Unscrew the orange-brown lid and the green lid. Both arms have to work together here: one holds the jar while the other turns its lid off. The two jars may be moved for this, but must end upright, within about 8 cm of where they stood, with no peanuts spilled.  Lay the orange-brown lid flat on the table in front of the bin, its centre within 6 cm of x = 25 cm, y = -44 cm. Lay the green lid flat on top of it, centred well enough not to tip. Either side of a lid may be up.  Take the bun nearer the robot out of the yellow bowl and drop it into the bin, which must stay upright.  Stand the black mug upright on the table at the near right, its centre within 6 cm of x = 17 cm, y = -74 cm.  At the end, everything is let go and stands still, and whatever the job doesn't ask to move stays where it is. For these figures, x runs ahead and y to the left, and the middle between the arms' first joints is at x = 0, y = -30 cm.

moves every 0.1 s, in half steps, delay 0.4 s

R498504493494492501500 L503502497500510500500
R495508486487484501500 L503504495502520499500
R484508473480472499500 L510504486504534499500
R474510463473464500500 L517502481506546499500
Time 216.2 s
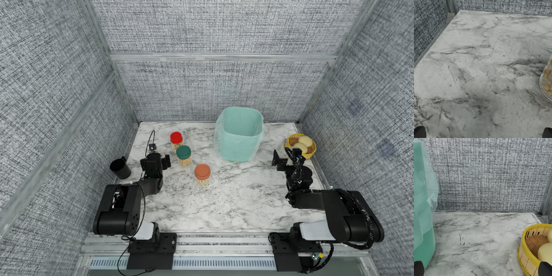C550 R597675379502504600600497499093 L432691378474547584596505527094

R456518454464456497500 L532490479511556498500
R444526451458454496500 L542478479513560497500
R432522449454452493500 L553474476515564497500
R427518443455454491500 L561476470513564497500
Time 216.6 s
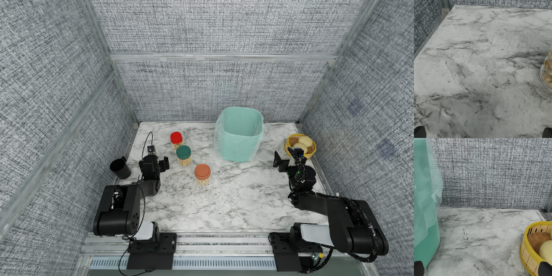C550 R596674376494509599600498507093 L430695375482549585598503518094

R423516434455456489500 L565480460511564498500
R421516429456458487500 L567484453509562498500
R436516441464468489500 L557490460506550499500
R440510442466472488500 L558496456502548499500
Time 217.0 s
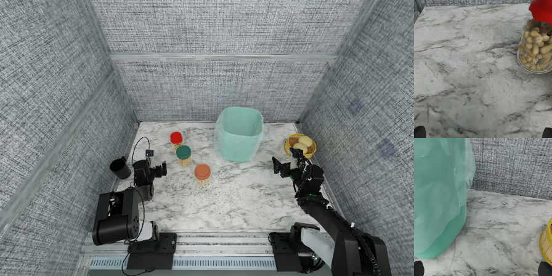C550 R588675369474526593596498527093 L433694371506547588600500494094

R439504440468474488500 L559498451500548498500
R443492445474476488500 L552498449500542498500
R445484446477478486500 L555498443499542496500
R448484444478480482500 L558502440497544495500
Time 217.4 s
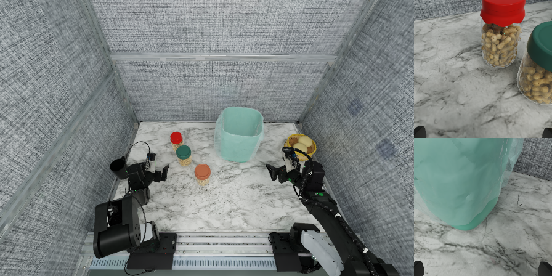C550 R577676360460543581590499544093 L439692366527543586595500470094

R446484444478482482500 L558502440497542495500
R448482444480484481500 L559502436497542495500
R449482446478486480500 L562500433497542495500
R447482446478488480500 L563500429497542495500
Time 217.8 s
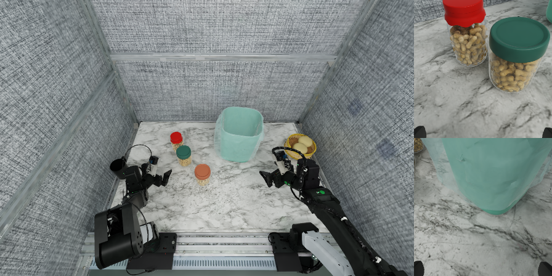C550 R565676351451555567581501558093 L445690359542542580589500454094

R449480448478490480500 L565500427495542495500
R449484448478492480500 L566500423495542495500
R451480449480492481500 L568498422493542494500
R464480460485496484500 L573498427496542493500
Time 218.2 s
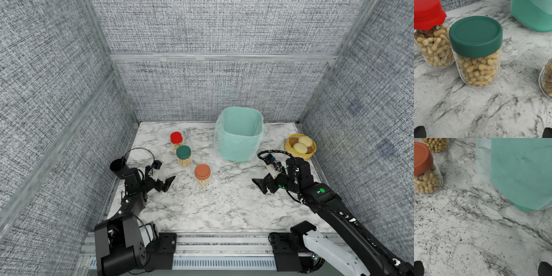C550 R553672341447565555571499570093 L452689352556542572579500439094

R478480472489500487500 L573500436496540493500
R490484483492504490500 L565502444496534491500
R491486487494504492500 L555504452498528491500
R494484490497504495500 L543504459498522493500
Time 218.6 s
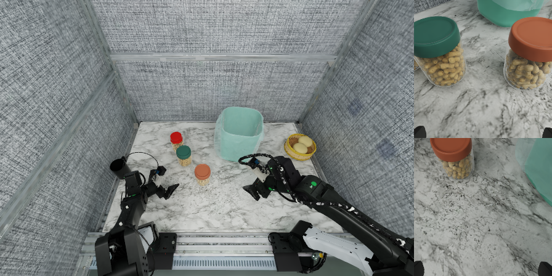C550 R541671332448576540562501578093 L459689343567543560567499426094

R499484496 L536506472498516493500
R502482500 L531506483498512491500
R504484501 L528510486498510491500
R501482502 L525508492500506492500
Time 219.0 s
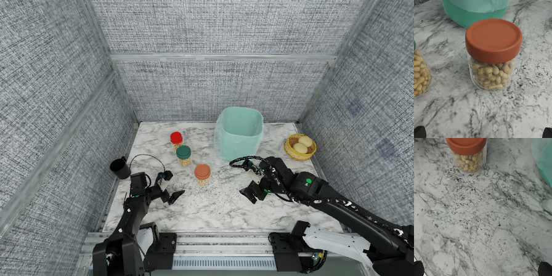C550 R539671329452580536562501579093 L467690337575543550556498417094

R500482502 L522506495499506494500
R500482502 L521504499501504494500
R500482502 L518506500
R500482502 L513506499
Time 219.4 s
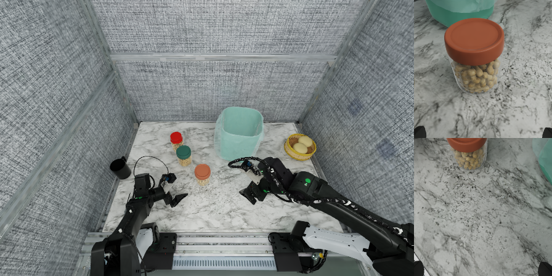C550 R540671329453580537563501578093 L471692336578541547552497415094

R500482502 L506502499
R500482502
R500484502 L503502497
R501490502 L503504495
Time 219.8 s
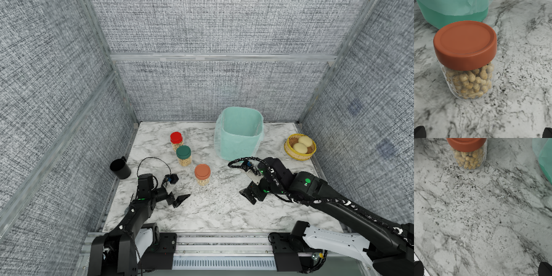C550 R539671328453581537563501578093 L474693336580540545550497414094

L503504495
L503504495
L503504495
L503504495
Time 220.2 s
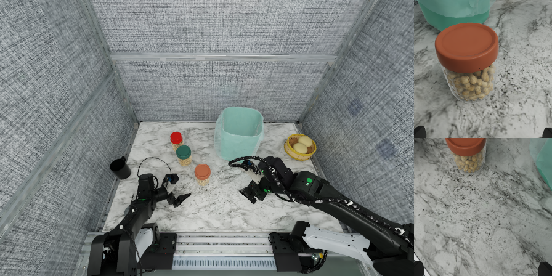C550 R539669329453580538563501577093 L474692336580539546551498414094

L503504495
L503504495
L503504495
L503504495
L503504495
L503504495
L501502496
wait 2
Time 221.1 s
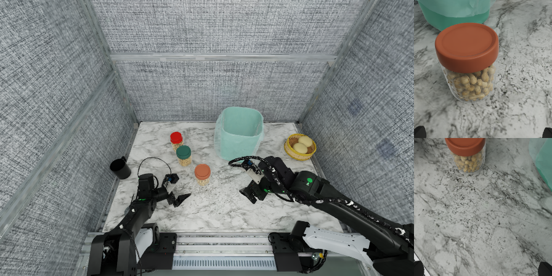C550 R539669329453580538563501577093 L474692336580539546551497414094

hold
R476510513 L509510521500506498500
R453520526 L520520544500510498500
R430530541502498500500 L525522558500512498500
R420530549 L524504570511510498500
R418522550504500507500 L520482579523508497500
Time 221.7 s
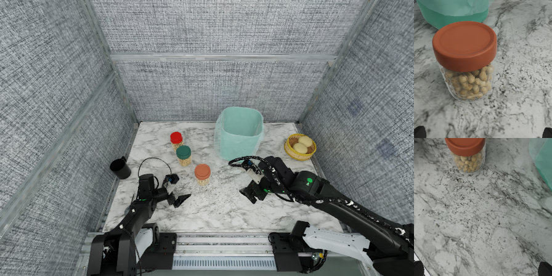C550 R539669329453580538563501577093 L474693336580539546551497414094

R415516553506500510500 L528484573523506497500
R413518553508500510500 L535496560517504496500
R415520551506500508500 L539500551515502496500
R416524549506500508500 L540496549515500496500
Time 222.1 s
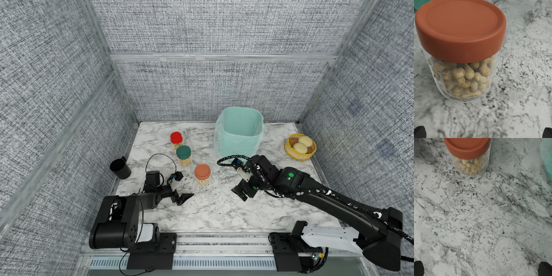C550 R530676334456583535562500578093 L478700343583541537545490411094

R420520549506500508500 L536490548515496496500
R428518542506500508500 L533484543515496496500
R442512533504500507500 L524484539513494497500
R452510527504500507500 L520486536513494497500
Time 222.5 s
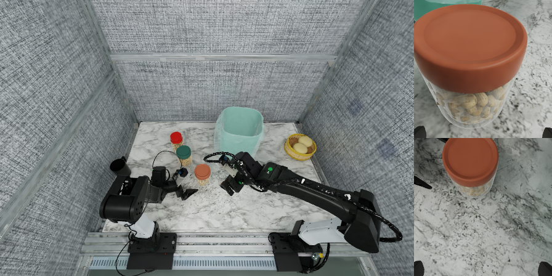C550 R518681341455582535562500579093 L484704347585539534541490409094

R459510523503502505500 L521486534511496498500
R462514520 L522490530509496498500
R467514517 L520490528506496499500
R479512511 L513492524506496499500
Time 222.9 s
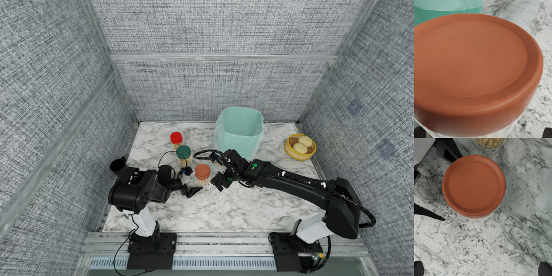C550 R509684347453580536562500579093 L489704350586537536541493409094

R486508507 L511492521506496499500
R488506505 L514492520
R491506504 L518494521
R491506504 L520494521
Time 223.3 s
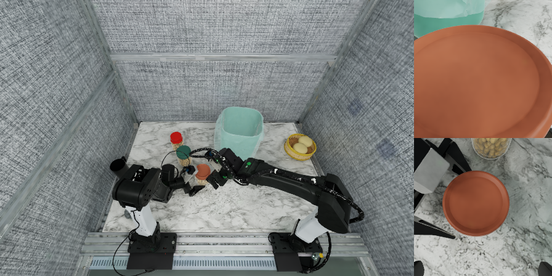C550 R505685349453580537562500579093 L492704352586536537541494409094

R491508504 L518494521
R491508504 L512494517
R491508504 L509492514
R491508504 L505492514
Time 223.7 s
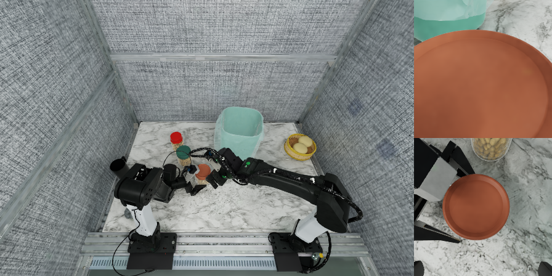C550 R505685349452580537562500579093 L493704353585536538542495409094

R491508504 L505492514
R493508502 L505492514
R496504501 L505492514
L505492514
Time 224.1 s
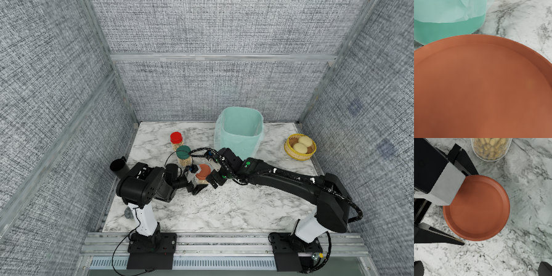C550 R505685349452580537562500578093 L494704354585536538542495409094

L503492513
L503494511
L501498506
L499500506
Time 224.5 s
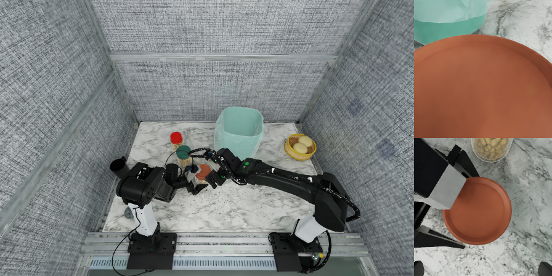C550 R504686350452579537562500578093 L495704354585536538542495409094

L499500504
L499498504
L499498504
L499500504
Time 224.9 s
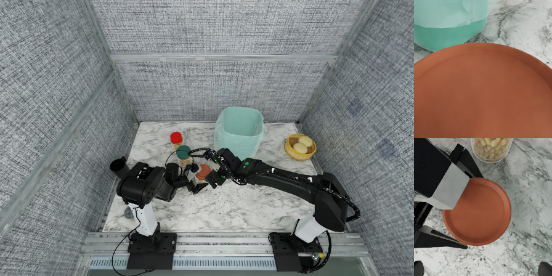C550 R504685350452579538562500578093 L495704355585535538542496409094

L499498504
L499498504
L499500504
L499500504
L499498504
L499500504
L499498504
L499498504
L499500504
L499498504
L499498504500500500466
L499500504500500500466
L499498504500500500476
L499498504500500500476
L499498504500500500475
L501498504
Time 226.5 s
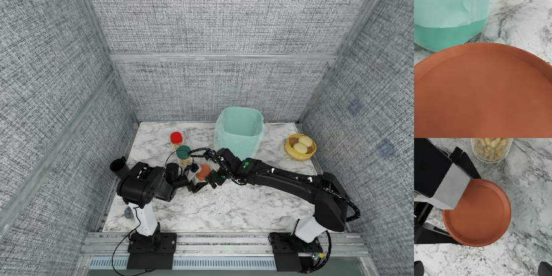C550 R504685350452579538562500578093 L495704355585535538542496409085

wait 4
R490512508500490500500
R480520516500482500500
R467530527500470500500
R459526533501464502500
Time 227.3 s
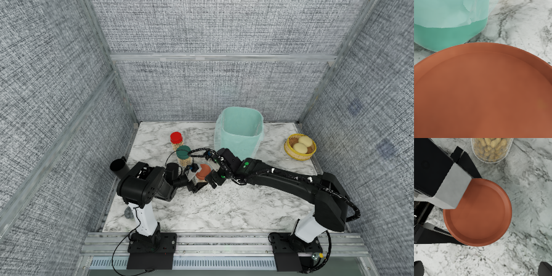C550 R504685350452579538562500578093 L495703355585536538542496410085

R461504532504470507500
R459494523504474507500
R461490517504480507500
R463494518504484507500
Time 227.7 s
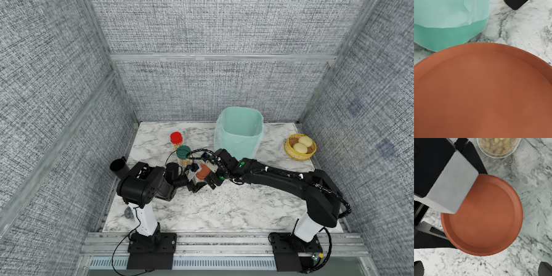C550 R501693352452582532555500583093 L495703355585536538542496410085

R472500514502488507500
R477500511503490505500
R477500511501490506500
R473504510501490506500
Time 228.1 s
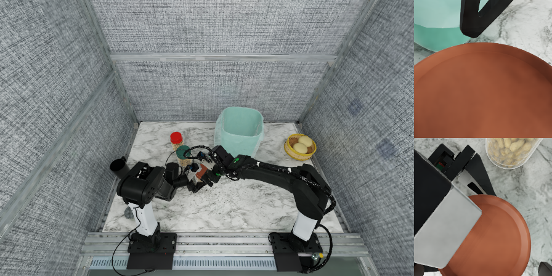C550 R496695355448581528548500588093 L495703355585536538542496410085

R473506508501492504500 L501500496
R476500506501492504500 L501500496
R480492505501494504500 L501500496
R486490505501494504500 L501500496
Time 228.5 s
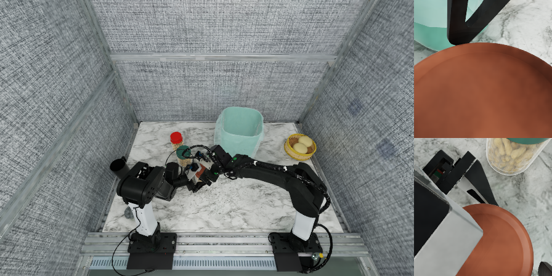C550 R494697356448580528547500588093 L495703356585536539543496410085

R489486503501494504500 L501500496
R491486504501494504500 L501500496
R491486504501494504500 L501500496
R489486502501494504500 L501500496
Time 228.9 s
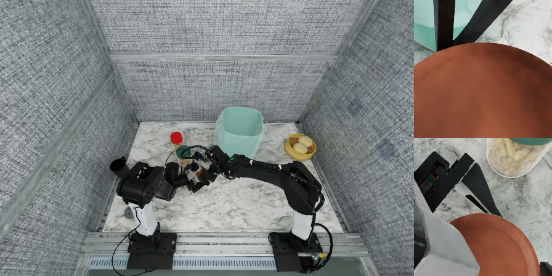C550 R493698357448581528547500588093 L495703356585536539543496410085

R489486502501494504500 L501500496
R489486502501494504500
R491486504501494504500
R491486504501494504500
R491490502499496504500
R494494501
R494494501
R494494501
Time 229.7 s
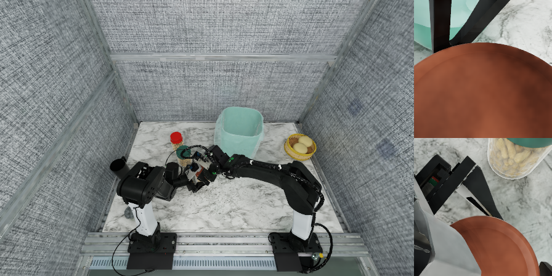C550 R492698357447580528546500589093 L495703356585536539543496410085

R494494501
R494494501
R496494501
R496494499
R498496500
R498496500
hold
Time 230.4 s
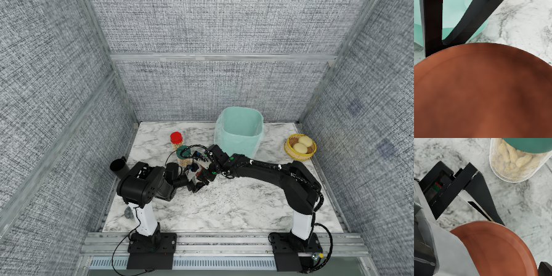C550 R492697357446580527545500589093 L495703356585536538542496410085

R498496500
hold
R498496500
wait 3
R500500498500498500466
R500500498500498500466
R499500498500498500472
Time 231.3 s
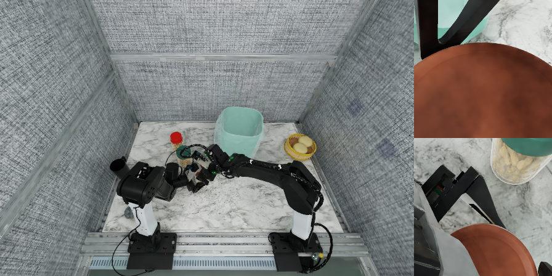C550 R491697357446580527545501589093 L495703355585536538542496410085

R499500498500498500472
R499500498500498500472
R497500495500490500490 L500500502500502500490
R497500495500482500490 L500500502500506500490
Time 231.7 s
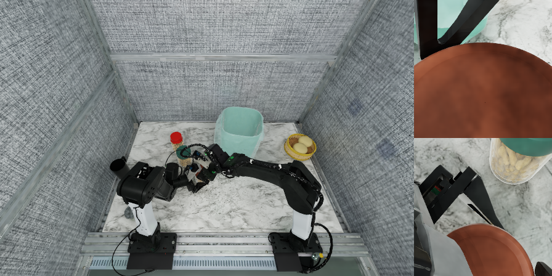C550 R492697358446580527545501589088 L495703355585535538542496409085

R497500495500468500490 L500500502500512500490
R497500495500458502490 L502500500500518500490
R498500493500450502490 L504500499500520500490
R498500489500448502490 L505500495500524500490
R499500487500446500490 L504500491500526500490
R499500485500446500490 L505500489500526498490
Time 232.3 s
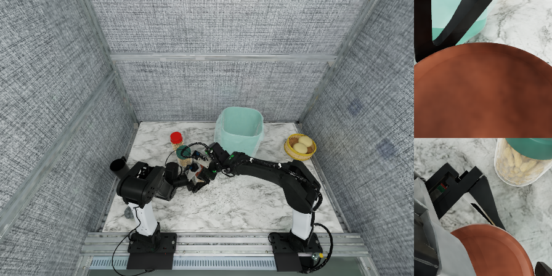C550 R491697358443580521536501593088 L495703356586536536540496408085

R499500485500446502490 L505500489500526498490
R502500484500446502490 L505500489500526498490
R502500484500446502490 L505500489500526500490
R502500484498446501490 L505500489498526500490
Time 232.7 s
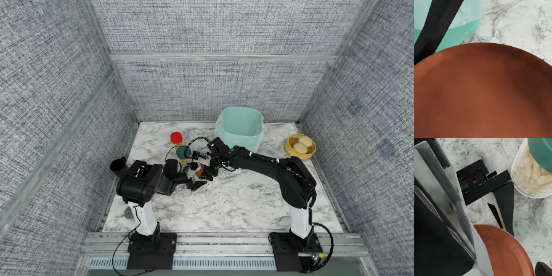C550 R491697358440580506512501599088 L494703357589536529533496406085

R502500482498446501490 L505500487498526500490
R502500482498446501490 L506500485499526498490
R503500478498446501490 L507500481499528498490
R503502478496446501490 L507500479499528498490
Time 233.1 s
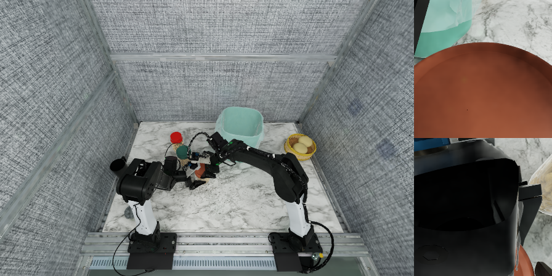C550 R491697358440580491487501599088 L494703357591536521524496403085

R504496476495460503490 L507500479497522497490
R504492476495474503490 L508500477497518497490
R503486478495486503490 L506500475497514497490
R502482482494494501490 L507500479497510497490
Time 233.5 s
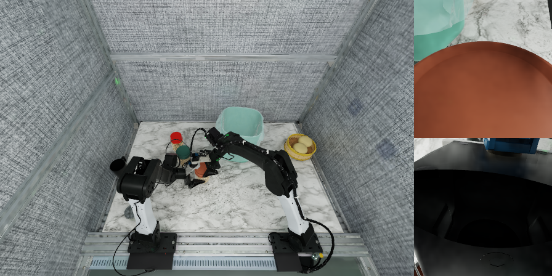C550 R491697358445580477463501593088 L494703359592536513516497401085

R504486484494498501490 L506500483497508497490
R503490486494498501490 L506500483497508497490
R503490488494498501490 L506500483495508497514
R501486486494498501490 L506500483495508497509
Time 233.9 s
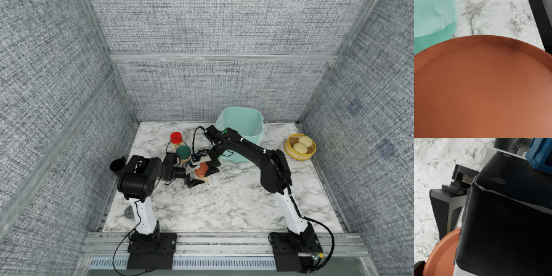C550 R491694357446579472453500589088 L494703358593536510512497401085

R501484486494500499490 L488494483494506501508
R504490484492500498490 L469492484495502505500
R506488485491500496490 L454488485492500506500
R508488485491500496490 L450482484492500508500
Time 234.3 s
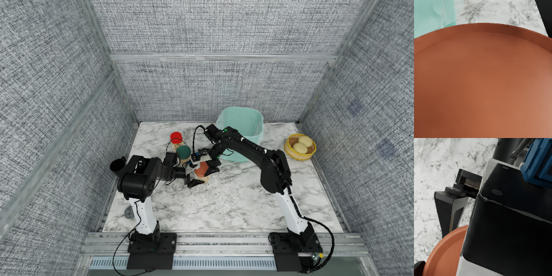C550 R491692357446579472453499588088 L494703357593535509510498401092

R508488483491500496490 L459478484494502507500
R511500480489500493490 L472482481495502505500
R512502478487500493490 L477488478493502504500
R509500480489500495490 L479488478493502504500
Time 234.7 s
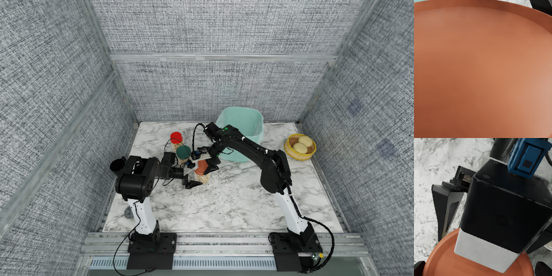C550 R489689358444578473453496588088 L489702357592537509510497401093

R509500482489500495490 L479484485493500504500
R509502482489500495490 L479482487495500503500
R508500483489500495490 L478482488
R508500483489500495490 L478482488495500503500
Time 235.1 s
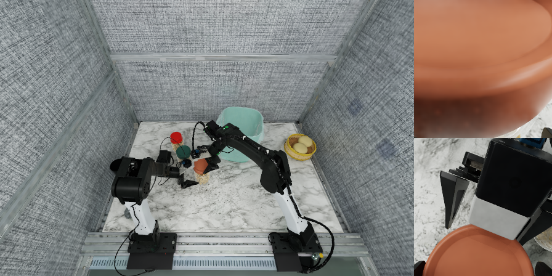C550 R490687358444578473453497588088 L486701356592539508510497401093

R507504481489500493490 L484484488495500503500
R509508482489500493490 L491484487
R509512482489500493490 L495486488
R510514484489500493490 L494488490
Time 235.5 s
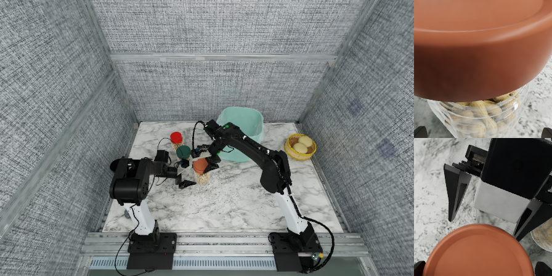C550 R490686358444578473453496588088 L483700356591540509510498401093

R508512483489500493490 L496488491
R508514483489500493490 L496488493
R508512483489500493490 L496488493
R510512484489500493490 L496488493
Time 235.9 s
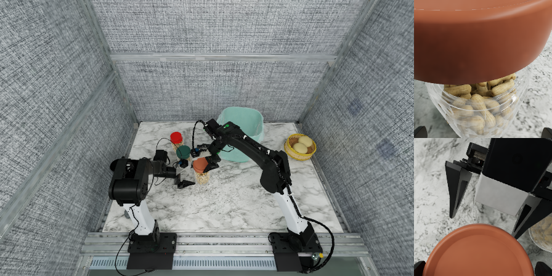C550 R490685358444578473453496588088 L482700355591540508510498401093

R508512483489500493490 L496488493
R508512483489500493490 L496488493
R508512483489502495490 L495490495
R508512483489502495490 L495494495
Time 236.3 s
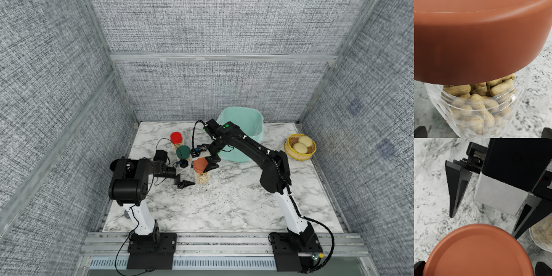C550 R490685358444578473453497588088 L482700355591540508510498401093

R508512483489500493490 L497500495
R509512480489500493490 L499502496
R511512482489500493490 L499502496
R510512484489502493490 L499502498
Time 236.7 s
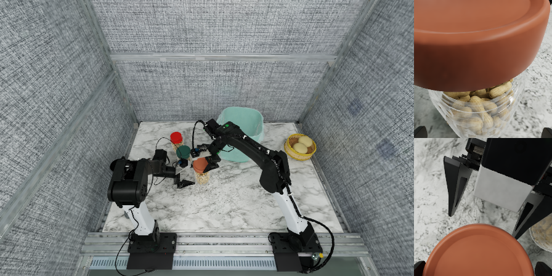C550 R490685358444578473452497588088 L482698355591540508510498401093

R511512482489502493490
R509512482489500493490
R511514482489500493490
R511512482489502493490
R511512482489502493490
R511512482489502493490
R511514482489502493490
R511514482489502493490
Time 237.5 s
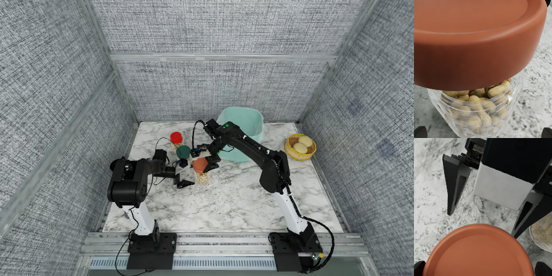C550 R490685358444578473452497588088 L482698354591541508510497401093

R511512482489502493490
R529496491487512493490 L476512498500488500500
R545478501487524493490 L451522496500478498500
R560470500489536495490 L426526499499466496500
